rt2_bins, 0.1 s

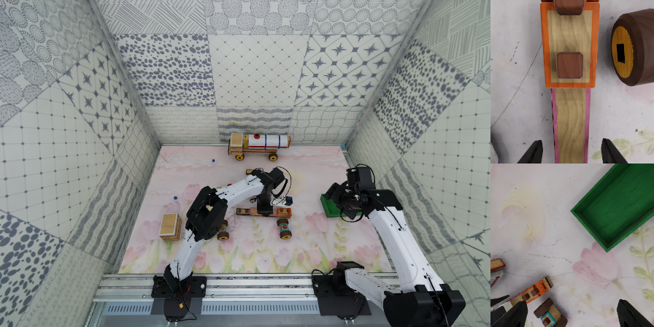R 258 -299 197, 46 2 -89, -58 -75 -31, 75. L 296 -44 54, -1 -16 -99, -100 6 0, 50. Camera -112 59 894, 63 -1 -78, -1 -100 0

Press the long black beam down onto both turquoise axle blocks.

0 128 128 128 128 128 128 33 128 128 128 128 128 128 110
